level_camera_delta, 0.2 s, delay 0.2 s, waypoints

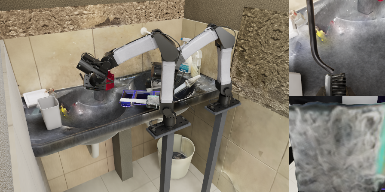R 102 600 1022, -19 98 9, 11 -7 99, 67. L -264 495 971, -43 67 60, 90 34 28, 22. Camera 663, 0 49 87, 100 0 0

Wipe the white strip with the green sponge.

R533500495499502498460 L500500500500500500478
